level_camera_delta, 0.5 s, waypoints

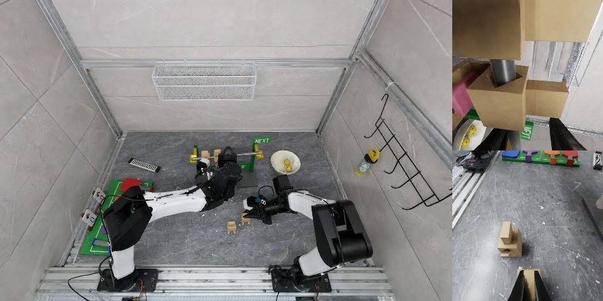R 79 816 345, -85 52 -4, -7 -4 100, 10. L 9 650 526, 5 14 99, -7 -99 14, 43. Camera 890, 0 77 64, 100 0 0

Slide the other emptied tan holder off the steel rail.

R499504495496500501490 L500525501496499508501
